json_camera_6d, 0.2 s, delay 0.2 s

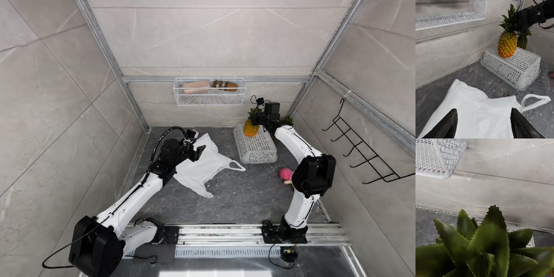R 294 -139 820, -11 -34 93, 98 -17 5, 29. L -44 29 665, 62 -38 69, 77 48 -42, 59. Camera 802, 0 -65 -76
{"right": {"position": [0.294, -0.139, 0.820], "rotation": [-0.136, -0.925, -0.355, 0.985, -0.165, 0.052], "gripper": 0.029}, "left": {"position": [-0.044, 0.029, 0.665], "rotation": [0.175, -0.791, -0.587, 0.768, 0.482, -0.421], "gripper": 0.059}}

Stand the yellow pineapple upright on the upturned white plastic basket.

{"right": {"position": [0.295, -0.136, 0.820], "rotation": [-0.138, -0.930, -0.341, 0.984, -0.167, 0.059], "gripper": 0.000}, "left": {"position": [-0.044, 0.029, 0.665], "rotation": [0.174, -0.790, -0.587, 0.768, 0.482, -0.421], "gripper": 0.060}}
